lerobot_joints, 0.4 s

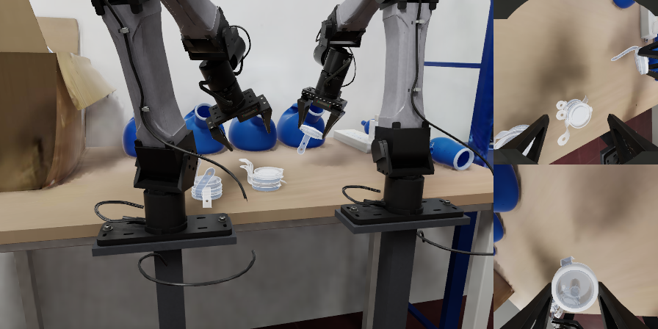R joints 0 95 70 -53 -14 37, 341 -156 107, 20 25 -95, -55 -77 -32, 61. L joints -30 72 44 -29 11 -33, 258 24 110, 36 -42 -83, -8 -91 42, 89. Camera -577 173 276, 95 -17 -26, -17 -98 0
{"right_j1.pos": -0.3, "right_j2.pos": 94.8, "right_j3.pos": 70.5, "right_j4.pos": -53.0, "right_j5.pos": -13.6, "right_j6.pos": 36.6, "right_grip.pos": 66, "left_j1.pos": -29.5, "left_j2.pos": 72.0, "left_j3.pos": 44.1, "left_j4.pos": -29.5, "left_j5.pos": 11.2, "left_j6.pos": -32.9, "left_grip.pos": 97}

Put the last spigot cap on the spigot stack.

{"right_j1.pos": 1.5, "right_j2.pos": 98.4, "right_j3.pos": 76.8, "right_j4.pos": -62.0, "right_j5.pos": -31.8, "right_j6.pos": 52.3, "right_grip.pos": 54, "left_j1.pos": -15.2, "left_j2.pos": 70.0, "left_j3.pos": 37.5, "left_j4.pos": -13.3, "left_j5.pos": 36.6, "left_j6.pos": -36.7, "left_grip.pos": 98}
